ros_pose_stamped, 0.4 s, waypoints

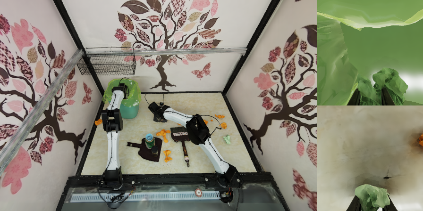R 439 42 29, 44 -2 -90, -10 -99 -3, 28. L 522 347 57, 11 18 -98, -8 -98 -19, 27. Camera -125 56 888, 63 0 -77, -2 -100 -1
right_pose: {position: {x: 0.4389, y: 0.0420, z: 0.0290}, orientation: {x: -0.972, y: 0.051, z: -0.228, w: 0.003}}
right_gripper: {position: 0.0278}
left_pose: {position: {x: 0.5217, y: 0.3469, z: 0.0567}, orientation: {x: -0.993, y: 0.045, z: -0.049, w: 0.093}}
left_gripper: {position: 0.0271}

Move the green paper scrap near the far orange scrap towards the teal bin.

right_pose: {position: {x: 0.4368, y: 0.0324, z: 0.0207}, orientation: {x: -0.973, y: 0.056, z: -0.223, w: -0.014}}
right_gripper: {position: 0.0000}
left_pose: {position: {x: 0.5220, y: 0.3460, z: 0.0710}, orientation: {x: -0.993, y: 0.045, z: -0.058, w: 0.094}}
left_gripper: {position: 0.0000}
